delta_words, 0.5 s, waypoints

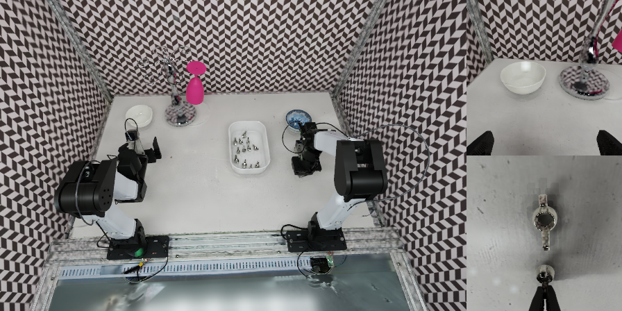R 282 868 453, 0 100 -2, 100 0 6, 5. L -341 769 543, -10 19 98, 99 -3 11, 91. Camera 891, 1 85 53, 100 -1 0

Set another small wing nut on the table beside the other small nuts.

R right 1 up 3 away 3 cw 1 open 15 L right 0
